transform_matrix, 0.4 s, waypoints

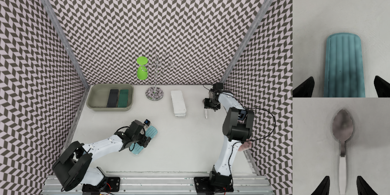R 480 -396 58, 31 -7 -95, -19 -98 1, 43. L 262 73 61, 47 -43 -78, -66 -75 1, 92. Camera -117 57 897, 63 0 -77, 0 -100 0
right matrix: 0.931 -0.186 0.314 0.480 -0.173 -0.983 -0.068 -0.396 0.321 0.009 -0.947 0.058; gripper: 0.043
left matrix: 0.585 -0.663 0.466 0.262 -0.509 -0.748 -0.425 0.073 0.631 0.012 -0.776 0.061; gripper: 0.092

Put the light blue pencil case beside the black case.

right matrix: 0.931 -0.186 0.314 0.480 -0.173 -0.983 -0.069 -0.396 0.322 0.009 -0.947 0.058; gripper: 0.042
left matrix: 0.583 -0.669 0.461 0.256 -0.521 -0.743 -0.420 0.075 0.624 0.005 -0.782 0.056
